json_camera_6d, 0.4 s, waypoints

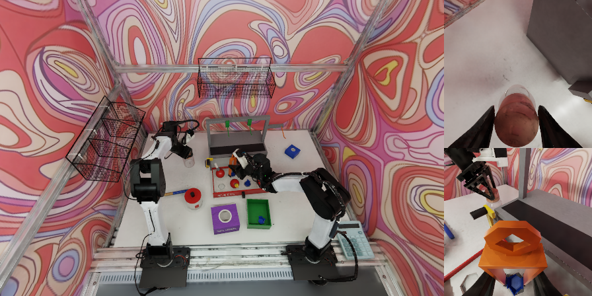R 57 80 932, -72 -24 65, 64 -59 49, 42. L -194 24 1006, 29 26 92, 81 44 -38, 57. Camera 891, -1 -64 -77
{"right": {"position": [0.057, 0.080, 0.932], "rotation": [-0.269, -0.769, -0.579, 0.641, -0.592, 0.489], "gripper": 0.042}, "left": {"position": [-0.194, 0.024, 1.006], "rotation": [0.504, -0.860, 0.083, 0.814, 0.441, -0.379], "gripper": 0.057}}

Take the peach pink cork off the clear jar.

{"right": {"position": [0.058, 0.080, 0.932], "rotation": [-0.268, -0.771, -0.578, 0.642, -0.590, 0.489], "gripper": 0.028}, "left": {"position": [-0.194, 0.025, 1.006], "rotation": [0.504, -0.859, 0.085, 0.814, 0.440, -0.380], "gripper": 0.049}}
